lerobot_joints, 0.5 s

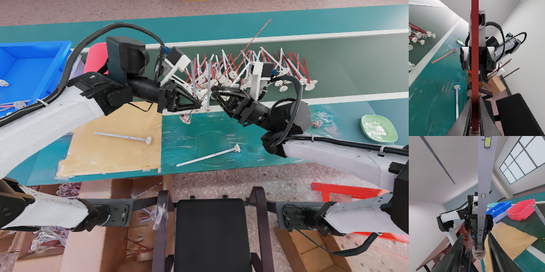R joints 38 106 56 75 -32 52, 327 -25 335, 26 89 37, 83 0 -56, 38. L joints -32 105 90 -18 66 -5, 314 29 301, -18 -96 -22, -82 3 56, 10. Camera 95 1 610, 37 1 -93, 1 -100 -1
{"right_j1.pos": 38.2, "right_j2.pos": 105.5, "right_j3.pos": 56.3, "right_j4.pos": 74.8, "right_j5.pos": -32.5, "right_j6.pos": 51.8, "right_grip.pos": 42, "left_j1.pos": -31.6, "left_j2.pos": 105.0, "left_j3.pos": 90.4, "left_j4.pos": -18.3, "left_j5.pos": 66.5, "left_j6.pos": -4.9, "left_grip.pos": 11}

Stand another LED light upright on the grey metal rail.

{"right_j1.pos": 40.1, "right_j2.pos": 108.1, "right_j3.pos": 59.4, "right_j4.pos": 72.0, "right_j5.pos": -30.6, "right_j6.pos": 49.8, "right_grip.pos": 42, "left_j1.pos": -31.6, "left_j2.pos": 105.0, "left_j3.pos": 90.4, "left_j4.pos": -18.3, "left_j5.pos": 66.5, "left_j6.pos": -4.9, "left_grip.pos": 0}
